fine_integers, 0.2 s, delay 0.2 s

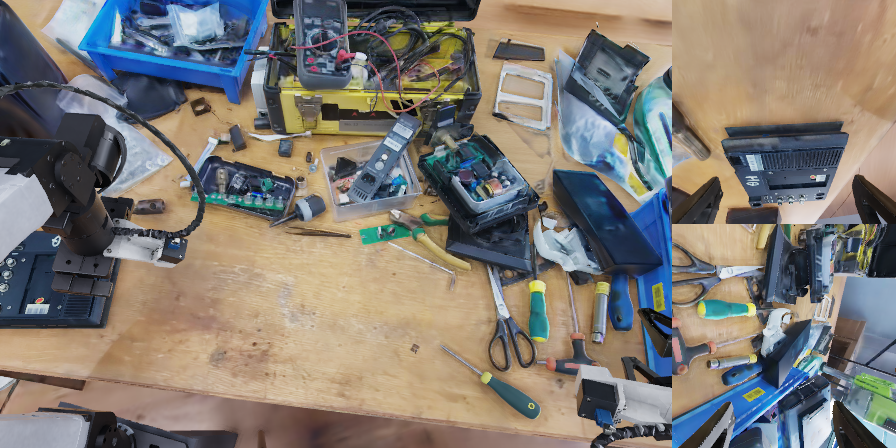R 271 -300 180, 76 25 -61, 58 18 80, 70. L 237 386 97, -7 21 -97, -98 -19 2, 93. Camera 99 16 701, 41 10 -91, 24 -97 0
27117,-29990,17976,14333,19620,9787,6974,23731,38633,9691,-23187,19118,2829,9310

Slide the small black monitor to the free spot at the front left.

done
